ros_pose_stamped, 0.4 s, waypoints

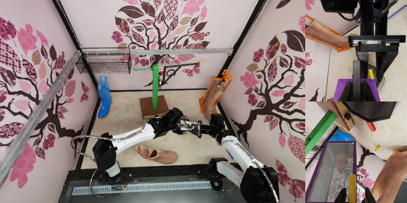R 233 -158 187, 35 86 -36, -79 7 -61, 24. L 222 -135 263, 35 -77 -52, -78 6 -62, 18. Camera -137 84 911, 64 -3 -77, -4 -100 0
right_pose: {position: {x: 0.2329, y: -0.1581, z: 0.1875}, orientation: {x: -0.671, y: 0.480, z: 0.131, w: 0.550}}
right_gripper: {position: 0.0237}
left_pose: {position: {x: 0.2222, y: -0.1355, z: 0.2630}, orientation: {x: 0.486, y: -0.725, z: 0.482, w: 0.078}}
left_gripper: {position: 0.0178}

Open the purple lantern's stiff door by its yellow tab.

right_pose: {position: {x: 0.2377, y: -0.1596, z: 0.1861}, orientation: {x: -0.672, y: 0.484, z: 0.118, w: 0.548}}
right_gripper: {position: 0.0000}
left_pose: {position: {x: 0.2219, y: -0.1352, z: 0.2628}, orientation: {x: 0.486, y: -0.726, z: 0.481, w: 0.076}}
left_gripper: {position: 0.0000}
